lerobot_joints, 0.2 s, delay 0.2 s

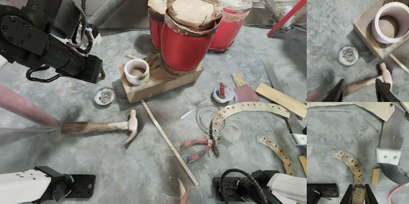R joints -49 88 70 -73 0 -46, 171 -503 127, -1 1 -100, -5 -100 -1, 19. L joints -22 86 86 -67 -3 -6, 322 191 225, 39 -10 -92, -26 -96 -1, 48. Camera 55 0 562, 45 1 -89, 2 -100 -1
{"right_j1.pos": -48.7, "right_j2.pos": 87.8, "right_j3.pos": 70.0, "right_j4.pos": -72.9, "right_j5.pos": 0.0, "right_j6.pos": -45.5, "right_grip.pos": 20, "left_j1.pos": -21.9, "left_j2.pos": 86.4, "left_j3.pos": 86.1, "left_j4.pos": -66.6, "left_j5.pos": -3.0, "left_j6.pos": -5.8, "left_grip.pos": 51}

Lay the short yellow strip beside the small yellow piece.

{"right_j1.pos": -50.6, "right_j2.pos": 91.1, "right_j3.pos": 71.6, "right_j4.pos": -71.2, "right_j5.pos": 0.0, "right_j6.pos": -45.9, "right_grip.pos": 11, "left_j1.pos": -21.9, "left_j2.pos": 86.4, "left_j3.pos": 86.1, "left_j4.pos": -66.6, "left_j5.pos": -3.0, "left_j6.pos": -5.8, "left_grip.pos": 51}
